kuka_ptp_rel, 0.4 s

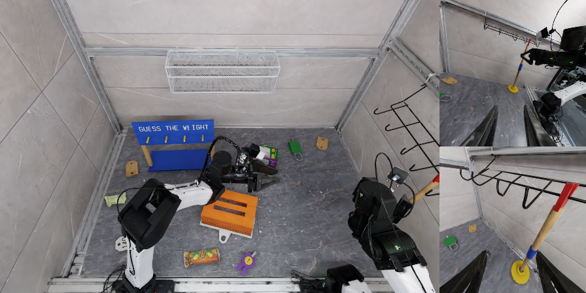R joints 12 34 45 -33 59 12, 206 -411 314, 64 -74 -21, -74 -67 12, 73. L joints -40 110 63 49 53 -19, 292 -120 250, -6 -100 4, -95 7 29, 38. Camera -121 65 891, 64 -1 -77, -1 -100 1

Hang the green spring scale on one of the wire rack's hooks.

R: PTP_REL {A1 -2.40, A2 12.31, A3 9.32, A4 -1.67, A5 -9.83, A6 -2.24}
R: GRIP(73.3)
L: GRIP(38.4)
